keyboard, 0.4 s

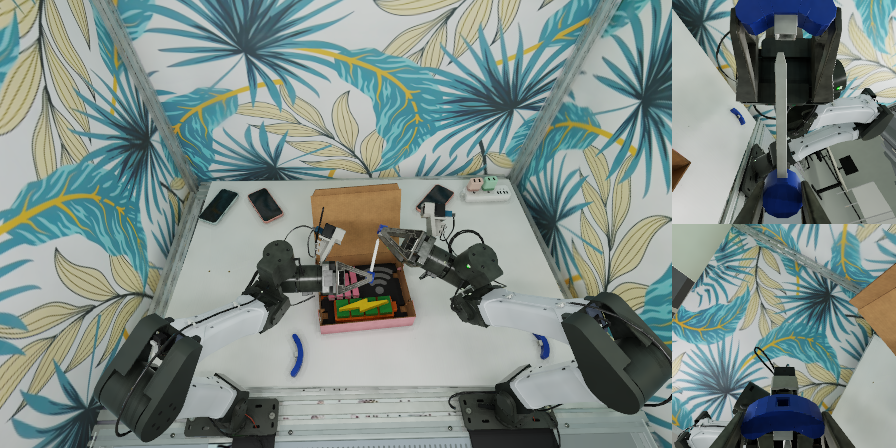R 98 564 422, -87 -26 42, -1 86 50, 47. L 51 610 343, 100 1 2, 1 -87 -49, 23. Camera 859, -1 78 62, 100 2 0

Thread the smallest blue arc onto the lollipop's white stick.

R> a2 f2 s4 x7 L> x7
